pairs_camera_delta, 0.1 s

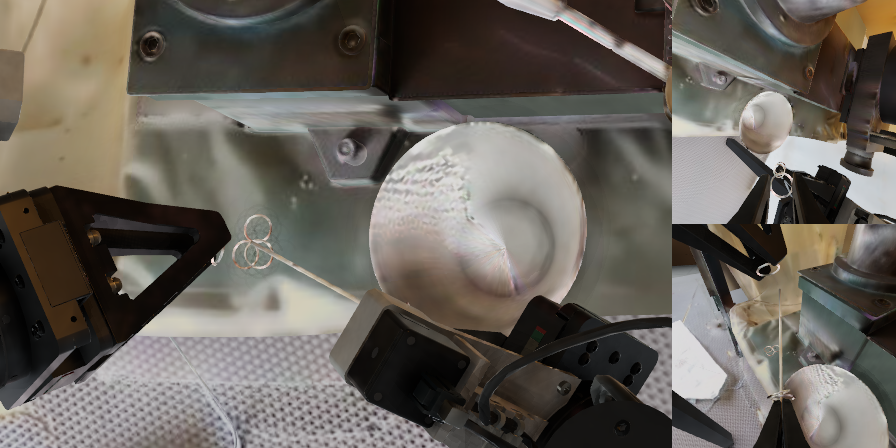R 40 52 634, -60 -42 68, 51 -85 -7, 2. L -63 8 606, 81 -30 50, 40 -33 -85, 18. Camera 722, -39 -15 -91

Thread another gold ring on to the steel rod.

R: position x=+0 y=+0 z=+0 rotation rx=+0.0 ry=+0.1 rz=+0.1 grip=-2 | L: position x=+1 y=-7 z=+3 rotation rx=+0.5 ry=-1.0 rz=-1.1 grip=-1
